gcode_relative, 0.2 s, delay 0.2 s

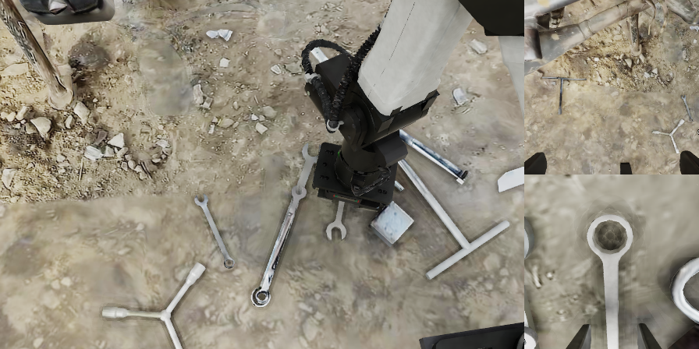R 260 -185 16, -1 0 -100, -39 -92 0, 33. L 273 321 509, 47 -1 -88, -3 -100 0, 94. Camera 0 -5 698, 42 -9 -90, -15 -99 3

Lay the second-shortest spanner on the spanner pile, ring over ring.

T1 G91 G1 X0.8 Y0.6 Z0.2 A0.0 B0.0 C0.8 S34.2
